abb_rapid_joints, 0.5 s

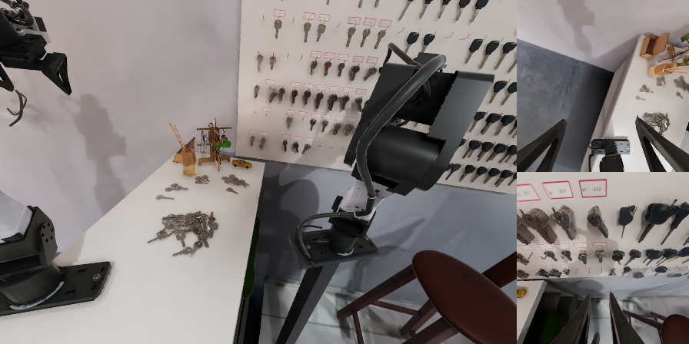R joints -48 52 52 -34 -23 -13, 245 -485 267, 81 -31 -50, -36 -93 -2, 22. L joints 12 77 98 -86 6 11, 267 351 307, 45 0 -89, -1 -100 0, 92. Camera -261 11 415, 81 -25 -52, -23 -97 11
T_ROB_R: MoveAbsJ [-48.4,52.3,52.5,-33.8,-23.2,-13.4], vmax, fine, tool0;
T_ROB_R: g_MoveTo 22.2;
T_ROB_L: MoveAbsJ [12.0,76.7,98.0,-85.7,5.9,11.3], vmax, fine, tool0;
T_ROB_L: g_MoveTo 91.8;

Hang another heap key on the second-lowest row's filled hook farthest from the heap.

T_ROB_R: MoveAbsJ [-50.1,50.8,50.3,-35.0,-25.6,-15.7], vmax, fine, tool0;
T_ROB_R: g_MoveTo 23.4;
